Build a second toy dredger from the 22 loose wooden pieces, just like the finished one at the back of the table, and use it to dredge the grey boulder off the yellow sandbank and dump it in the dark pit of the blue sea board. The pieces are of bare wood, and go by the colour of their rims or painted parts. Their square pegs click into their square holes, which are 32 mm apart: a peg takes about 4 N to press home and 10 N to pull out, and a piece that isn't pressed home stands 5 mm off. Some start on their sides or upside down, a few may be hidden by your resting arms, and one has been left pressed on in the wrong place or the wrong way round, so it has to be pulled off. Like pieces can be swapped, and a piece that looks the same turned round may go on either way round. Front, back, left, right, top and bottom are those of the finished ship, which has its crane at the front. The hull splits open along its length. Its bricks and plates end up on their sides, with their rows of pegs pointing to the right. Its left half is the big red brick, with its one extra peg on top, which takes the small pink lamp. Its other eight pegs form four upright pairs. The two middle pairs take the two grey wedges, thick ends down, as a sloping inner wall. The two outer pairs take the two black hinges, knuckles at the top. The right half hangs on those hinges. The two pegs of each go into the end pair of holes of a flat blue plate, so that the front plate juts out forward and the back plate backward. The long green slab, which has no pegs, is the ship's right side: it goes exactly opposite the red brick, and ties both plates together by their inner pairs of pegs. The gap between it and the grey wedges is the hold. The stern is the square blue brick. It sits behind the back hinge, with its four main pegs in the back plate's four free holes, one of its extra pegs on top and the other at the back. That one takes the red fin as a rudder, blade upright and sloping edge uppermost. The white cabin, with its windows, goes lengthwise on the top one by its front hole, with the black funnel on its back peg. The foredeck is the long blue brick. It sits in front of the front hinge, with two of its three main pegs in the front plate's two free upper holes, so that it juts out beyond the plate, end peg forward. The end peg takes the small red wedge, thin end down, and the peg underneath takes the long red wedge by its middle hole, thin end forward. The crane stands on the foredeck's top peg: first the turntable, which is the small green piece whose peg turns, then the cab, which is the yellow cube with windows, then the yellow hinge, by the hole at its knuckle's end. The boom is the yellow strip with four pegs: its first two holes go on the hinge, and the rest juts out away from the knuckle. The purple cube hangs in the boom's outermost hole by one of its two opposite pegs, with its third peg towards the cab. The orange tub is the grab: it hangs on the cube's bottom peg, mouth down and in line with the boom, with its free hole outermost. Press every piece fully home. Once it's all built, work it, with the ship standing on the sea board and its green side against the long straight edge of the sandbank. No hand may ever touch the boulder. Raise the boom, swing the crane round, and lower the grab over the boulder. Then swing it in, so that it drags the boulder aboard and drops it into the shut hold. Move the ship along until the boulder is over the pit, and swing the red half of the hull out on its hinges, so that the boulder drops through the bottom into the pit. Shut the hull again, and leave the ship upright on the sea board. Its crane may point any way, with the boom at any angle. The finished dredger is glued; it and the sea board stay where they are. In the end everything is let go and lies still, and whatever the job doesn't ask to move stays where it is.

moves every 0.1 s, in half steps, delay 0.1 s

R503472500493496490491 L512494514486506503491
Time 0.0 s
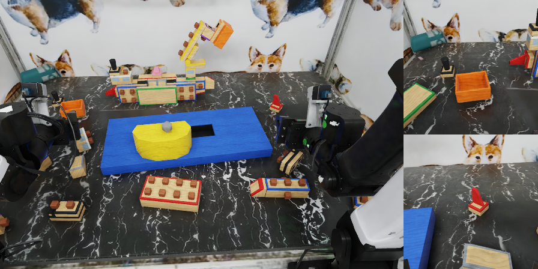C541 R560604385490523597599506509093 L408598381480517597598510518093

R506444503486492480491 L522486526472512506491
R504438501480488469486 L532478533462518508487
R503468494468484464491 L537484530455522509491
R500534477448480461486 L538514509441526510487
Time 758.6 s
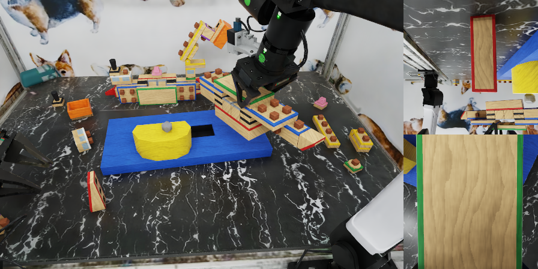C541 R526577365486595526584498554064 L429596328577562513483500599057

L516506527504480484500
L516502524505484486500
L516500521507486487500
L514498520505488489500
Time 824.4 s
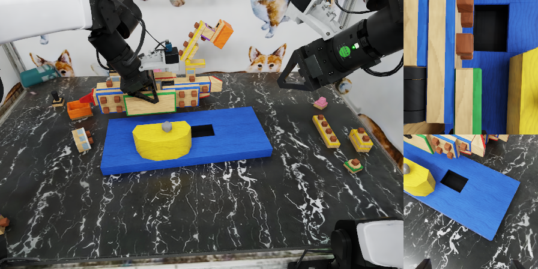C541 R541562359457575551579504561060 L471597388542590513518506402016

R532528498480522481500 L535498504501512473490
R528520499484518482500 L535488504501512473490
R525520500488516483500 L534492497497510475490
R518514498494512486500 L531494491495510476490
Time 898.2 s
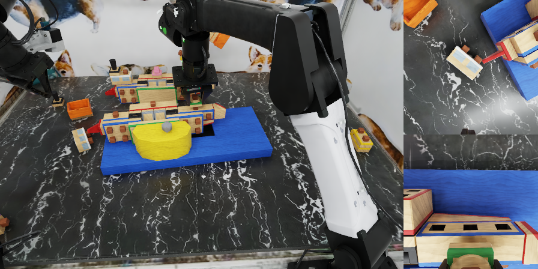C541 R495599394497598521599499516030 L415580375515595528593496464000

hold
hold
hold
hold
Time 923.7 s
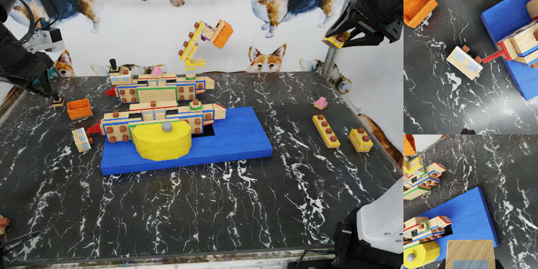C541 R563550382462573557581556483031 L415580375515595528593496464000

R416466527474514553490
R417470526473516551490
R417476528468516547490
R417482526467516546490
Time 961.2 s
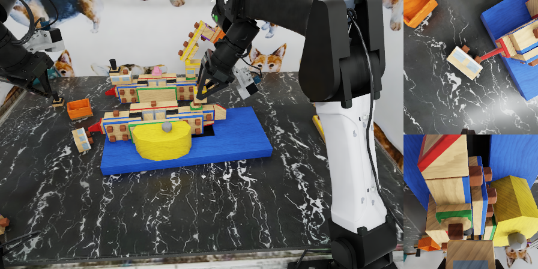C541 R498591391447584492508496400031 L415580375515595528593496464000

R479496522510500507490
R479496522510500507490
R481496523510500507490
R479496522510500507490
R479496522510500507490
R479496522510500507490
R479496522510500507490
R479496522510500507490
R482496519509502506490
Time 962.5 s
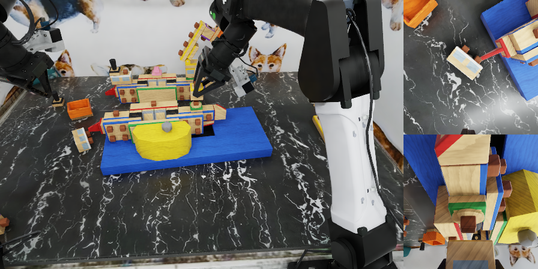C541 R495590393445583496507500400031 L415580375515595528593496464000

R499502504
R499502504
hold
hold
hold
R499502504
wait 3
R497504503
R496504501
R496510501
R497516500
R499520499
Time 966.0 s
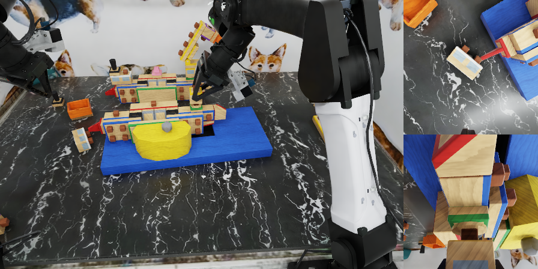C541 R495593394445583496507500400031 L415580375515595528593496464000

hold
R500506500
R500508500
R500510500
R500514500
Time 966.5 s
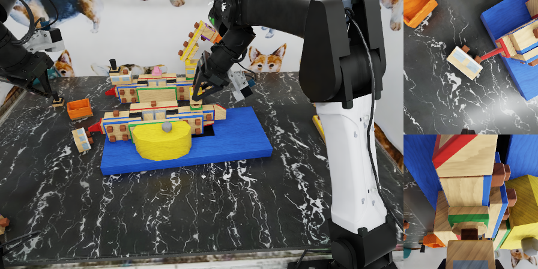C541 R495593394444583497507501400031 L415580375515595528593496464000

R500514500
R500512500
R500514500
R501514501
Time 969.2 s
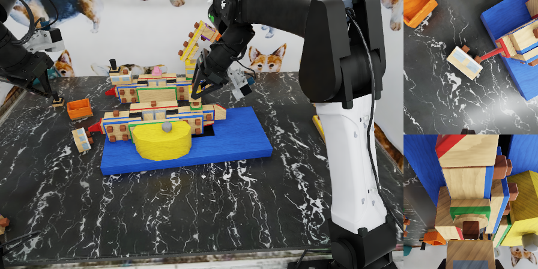C541 R494593394444583496507500400031 L415580375515595528593496464000

R500496503
R500494503
hold
hold
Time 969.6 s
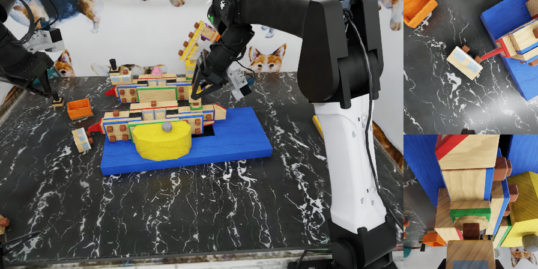C541 R494593393445583496507500400031 L415580375515595528593496464000

hold
R500500500
R501500499
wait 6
R501504499
R501506499
R500504500
R501504499
R501504499
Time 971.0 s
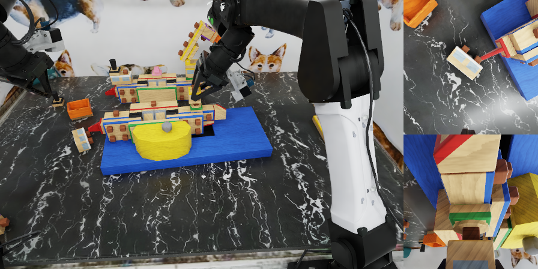C541 R494593394444583496507500400031 L415580375515595528593496464000

R503504497
R503506497
R503510497
R503512497
R503516497
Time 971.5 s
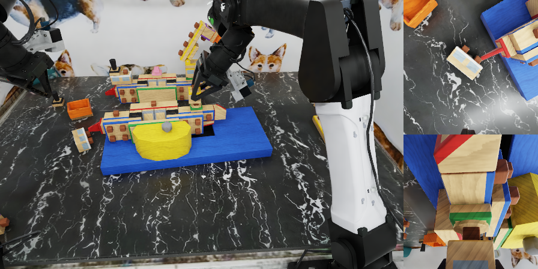C541 R494593394444583497507501400031 L415580375515595528593496464000

R503514497
R506514497
R506514497
R504514496
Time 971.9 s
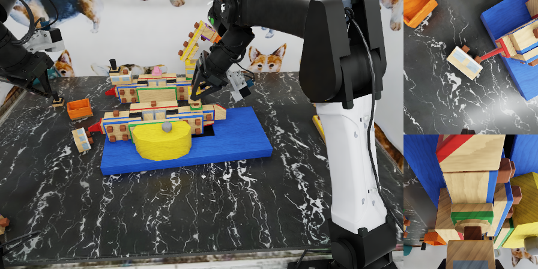C541 R494593394443582497507502400031 L415580375515595528593496464000

R504514496
R504514496
R506514494
R506514494
R504514496
R504514496
R506514497
R506514497
R506514497
R504514496
R504514496
R504500496
R503488497
R503488497
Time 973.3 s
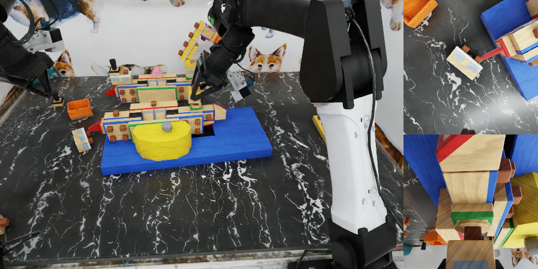C541 R494593394444583497507502400031 L415580375515595528593496464000

R504488499
R500498500
R499504501
R497502503
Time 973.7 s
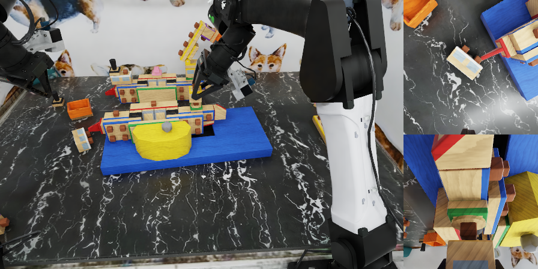C541 R495592393444583497507501400031 L415580375515595528593496464000

R497502503
hold
hold
hold
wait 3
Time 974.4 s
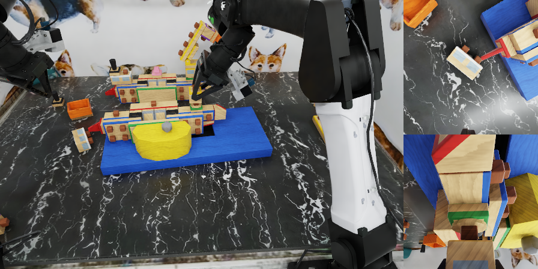C541 R494593394445583496507500400031 L415580375515595528593496464000

hold
hold
hold
hold
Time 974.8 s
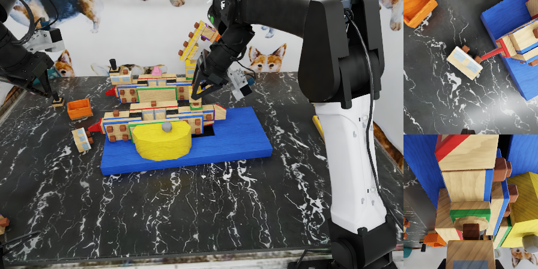C541 R494593394445583497507500400031 L415580375515595528593496464000

R500504500
R500506500
R500508500
R500510500
R500510500
R501510499
R501512499
R501516499
R500518497
R501520499
R501516499
R503514497
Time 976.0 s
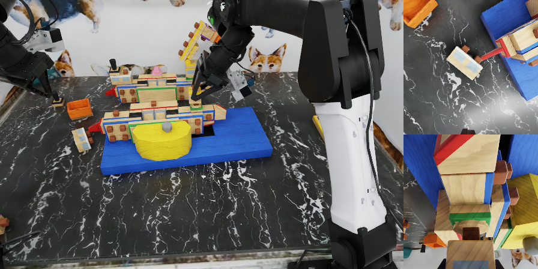C541 R494593394444583497507501400031 L415580375515595528593496464000

R504514496
R504514496
R503514494
R504514496
R504516496
R504514496
R504514496
R504514496
R503514494
R504514496
R504514496
R504514496
R504514496
R504514496
R504514496
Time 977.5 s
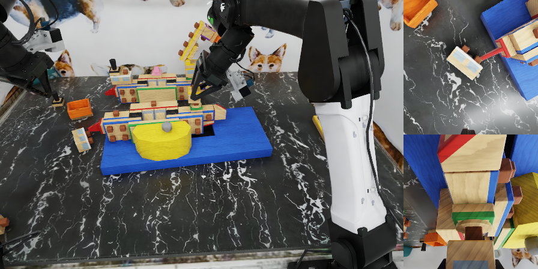C541 R494593394444583497507501400031 L415580375515595528593496464000

R506500494
R506488494
R504486496
R504486496
R503488500
R501490501
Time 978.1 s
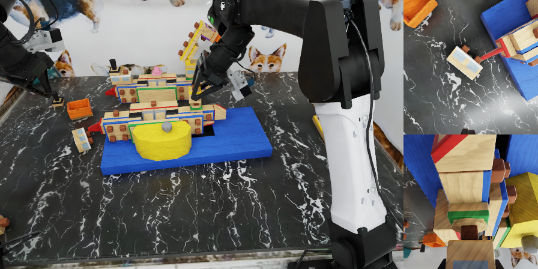C541 R494593393445583496507500400031 L415580375515595528593496464000

R500490503
R499490504
R499490504
R499492504
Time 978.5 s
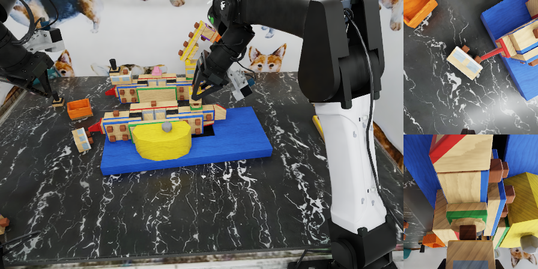C541 R494592393445583496507500400031 L415580375515595528593496464000

R500494503
R500494503
R500494503
R500496503
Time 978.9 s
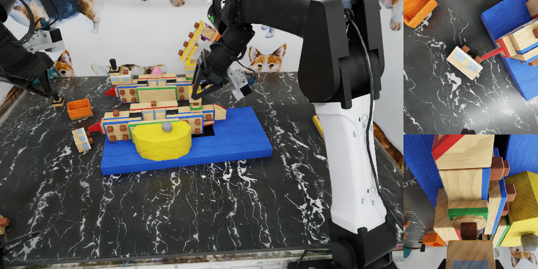C541 R494592393445583496507500400031 L415580375515595528593496464000

R500496503
R500496503
R500496503
R500496503
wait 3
R503504500500494500490
R506510500500488500490
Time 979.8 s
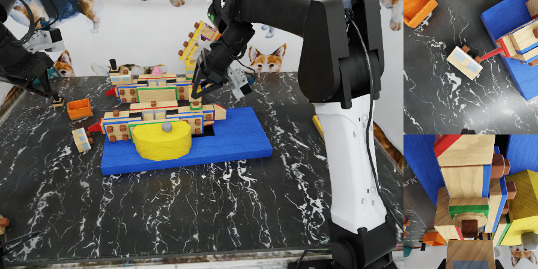C541 R494592394445583496508500400031 L415580375515595528593496464000

R506510500500490500490
R504508499500492500490
R503500497
hold
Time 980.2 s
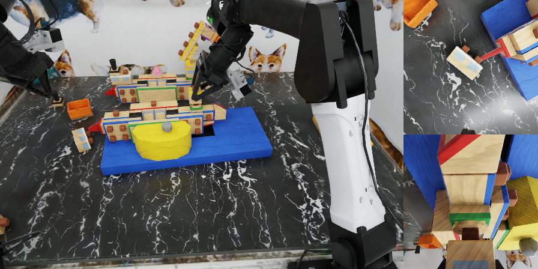C541 R494593393446584494512500401031 L415580375515595528593496464000

hold
hold
hold
R503500500
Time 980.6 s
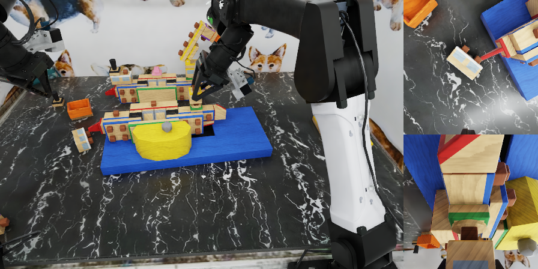C541 R494593393446584494512501401031 L415580375515595528593496464000

R504498501
R504498501
R504498501
R504498501
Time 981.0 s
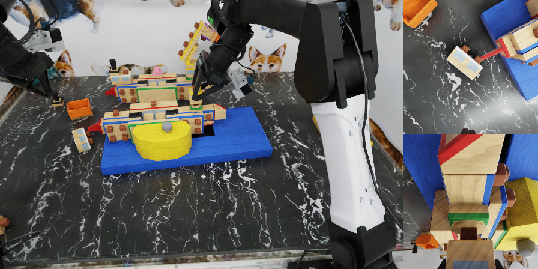C541 R495593393446584494513501401031 L415580375515595528593496464000

hold
hold
hold
hold
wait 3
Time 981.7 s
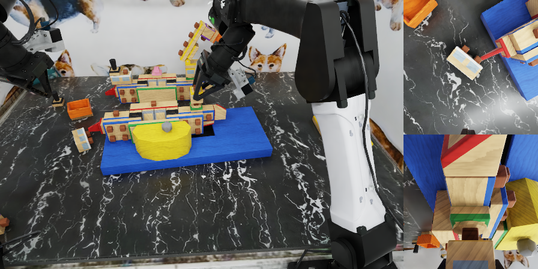C541 R495593394445583494512501401031 L415580375515595528593496464000

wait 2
R500502500
hold
R500504500
R500506500
R503508500
R503510500
R503512500
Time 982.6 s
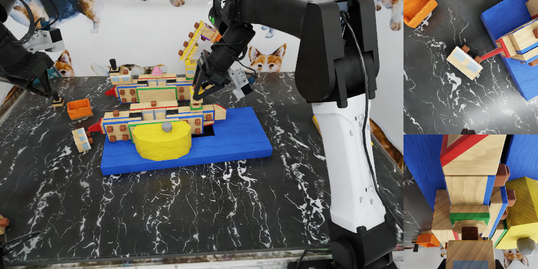C541 R495593393445583493513500401031 L415580375515595528593496464000

R501512501
R501514501
R503514500
R504512499
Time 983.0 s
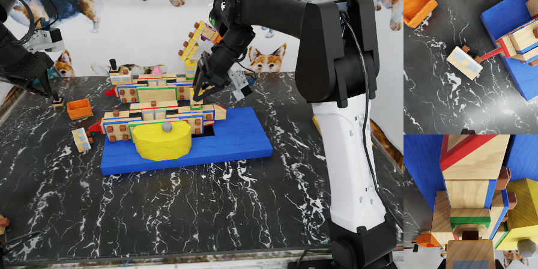C541 R495594394444583493513500401031 L415580375515595528593496464000

R504508499
R504506499
R504504499
R504504499
R504504499
R504504499
R504504499
R504504499
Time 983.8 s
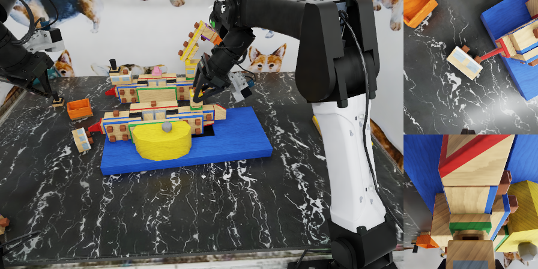C541 R495595394444582493513500401031 L415580375515595528593496464000

R504502499
hold
hold
hold
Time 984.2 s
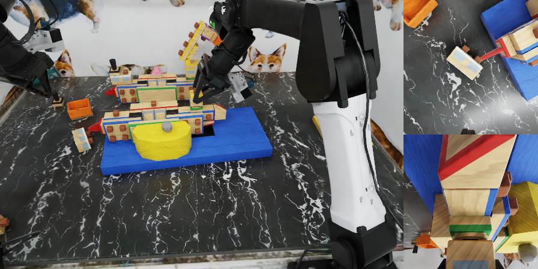C541 R495595394444582493513500401031 L415580375515595528593496464000

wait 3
R508520494494500492490
R513536490493502487490
R517546488488502483490
R520554486487502482490
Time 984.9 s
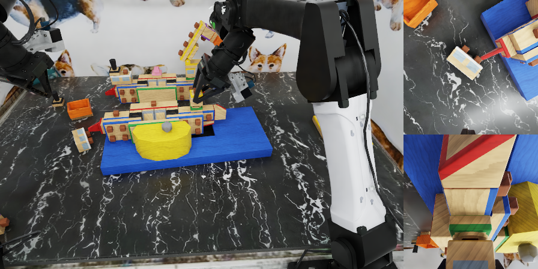C541 R495596394444583493513501401031 L415580375515595528593496464000

R521546487487502482490
R522552485486502480490
R527558484484504479490
R529564481481504476490
R529564481481504476490
R531568480480504475490
R534574480478504474490
R536578477478504471490
R536578477478504471490
R536578477478504471490
R536578477478504471490
R536578477478504471490
R536578477478504471490
R536578477478504471490
R536578477478504471490
R536578477478504471490
R536578477477504472490
R536578477477504472490
R536578477478504471490
R531568480480502475490
R525560483484502479490
R522550485486502483490
R517540488488502486490
R514532491491502489490
R508522494493502493490
R506514497496502496490
R500504500499500499490
R499504499499500499520
R500504500499500499520
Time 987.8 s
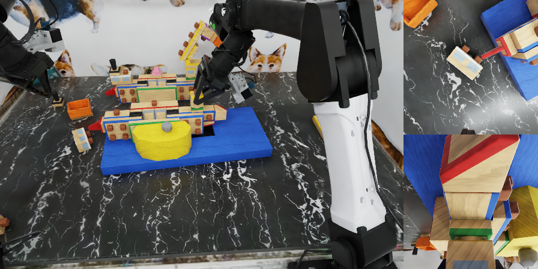C541 R496596394446584494513501401041 L415580375515595528593496464000

R500506500499502499518
R496500501
R493496502
R490490504500500506500
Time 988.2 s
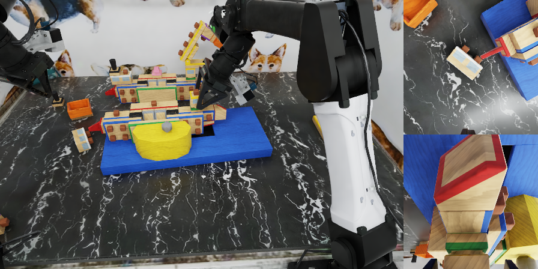C541 R497598393448585493512500401050 L415580375515595528593496464000

R489490506502500507500
R489488506502500507500
R489490506502500507500
R489490506502500507500
R487490504502500507500
R487490504502500507500
R489490506502500507500
R489488506502500507500
R489488506502500507500
R487488504502500507500
R489488506502500507500
R489488506502500507500
R489488506502500507500
R487488504502500507500
R487488504502500507500
R489488506502500507500
R489488506502500507500
R489488506502500507500
R489488506502500507500
R489488506502500507500
R489488506502500507500
R489490506502500507500
R492492506
R494496506
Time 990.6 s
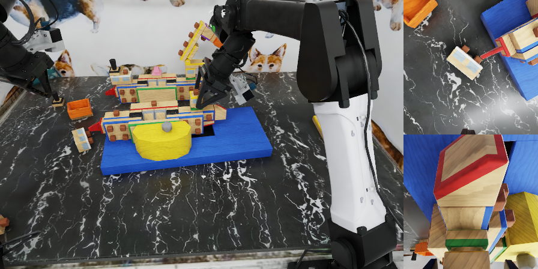C541 R496597393446584493513500401050 L415580375515595528593496464000

R496496504
R496496504
R496498504
R497498503
R497500503
hold
R507482504
R520466505
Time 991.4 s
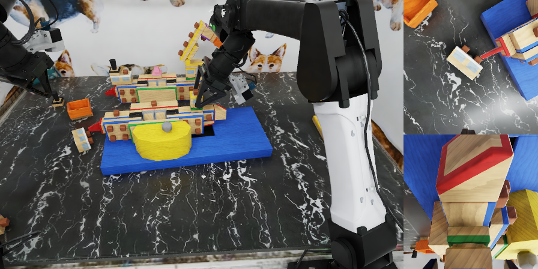C541 R496596394445584494513501401050 L415580375515595528593496464000

R528452502
R538450501
R558466506506492497500
R574478513514486494500
